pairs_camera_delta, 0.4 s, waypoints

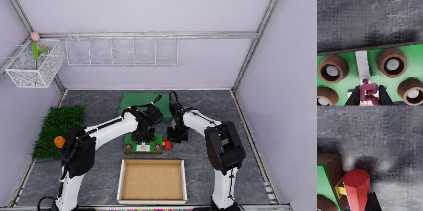R 70 192 936, -25 64 73, 97 18 17, 0. L -70 171 907, 1 48 88, 99 12 -7, 25. Camera 864, 0 -65 -76

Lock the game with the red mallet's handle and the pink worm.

R: position x=-1 y=-1 z=-1 rotation rx=-0.2 ry=-0.5 rz=-0.4 | L: position x=+2 y=-1 z=+0 rotation rx=-0.1 ry=+5.6 rz=-4.7 grip=-6
